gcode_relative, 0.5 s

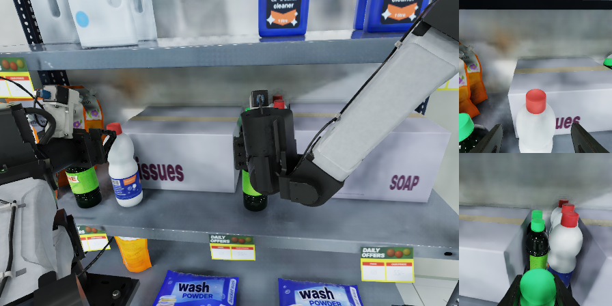R 283 13 187, 99 14 -6, 15 -99 3, 31. L 220 345 215, 100 -8 -5, -8 -100 0, 70. Camera -250 -13 410, 89 15 -43, 14 -99 -4

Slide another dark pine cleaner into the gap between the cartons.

T1 G91 G1 X58.5 Y3.3 Z-6.4 A-1.1 B-0.1 C1.0 S0.0
T2 G91 G1 X-0.1 Y-0.6 Z0.3 A0.1 B-0.1 C-0.1 S70.4
